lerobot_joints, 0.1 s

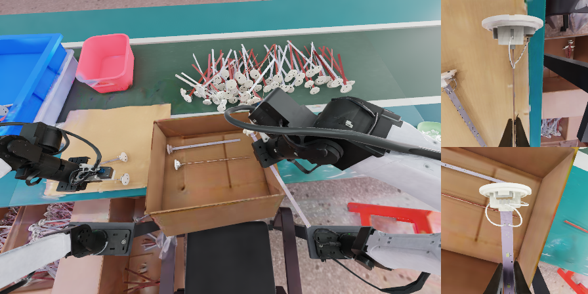R joints 51 101 94 -67 8 24, 256 -113 193, 28 14 -95, 44 -90 0, 10. L joints 13 78 47 -63 8 101, 189 422 75, -4 -14 -99, -100 -4 5, 2. Camera 96 1 613, 37 1 -93, 1 -100 -1
{"right_j1.pos": 51.4, "right_j2.pos": 100.6, "right_j3.pos": 93.7, "right_j4.pos": -67.4, "right_j5.pos": 8.1, "right_j6.pos": 24.4, "right_grip.pos": 11, "left_j1.pos": 13.1, "left_j2.pos": 78.2, "left_j3.pos": 46.8, "left_j4.pos": -63.2, "left_j5.pos": 7.9, "left_j6.pos": 101.5, "left_grip.pos": 2}

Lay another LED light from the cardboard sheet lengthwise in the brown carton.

{"right_j1.pos": 53.8, "right_j2.pos": 107.5, "right_j3.pos": 100.7, "right_j4.pos": -68.6, "right_j5.pos": 4.8, "right_j6.pos": 15.9, "right_grip.pos": 0, "left_j1.pos": 13.2, "left_j2.pos": 77.2, "left_j3.pos": 48.9, "left_j4.pos": -64.2, "left_j5.pos": 8.1, "left_j6.pos": 100.6, "left_grip.pos": 0}
